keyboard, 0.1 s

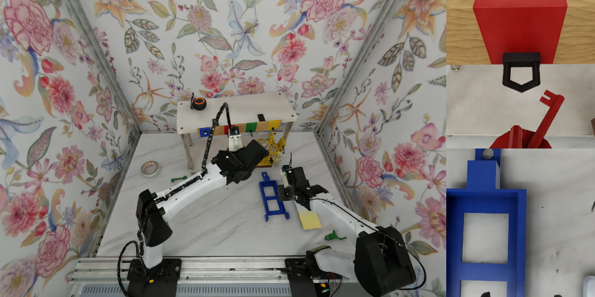R 268 800 407, -5 86 51, 100 0 9, 39. L 29 585 478, -13 48 87, 99 1 14, 13. Camera 878, -1 77 64, 100 1 0

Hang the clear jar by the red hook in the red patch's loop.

R> x1 L> x13
